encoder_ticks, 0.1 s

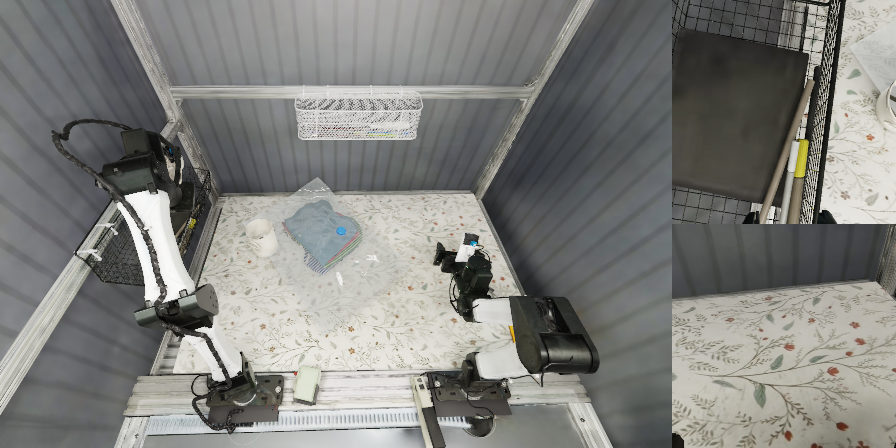R joints -3 83 17 53 5 3, 377 -337 129, 96 -13 -24, -14 -99 -3, 95. L joints 19 106 145 -93 -6 17, 364 451 379, 50 28 -82, 13 -96 -25, 27. Camera -120 62 885, 63 -1 -78, -2 -100 0
2014,2997,2238,2654,2107,2078,95,2259,3250,3703,988,1976,2243,27

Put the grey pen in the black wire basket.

2014,2997,2238,2654,2107,2078,95,2143,3328,3746,989,1962,2068,32
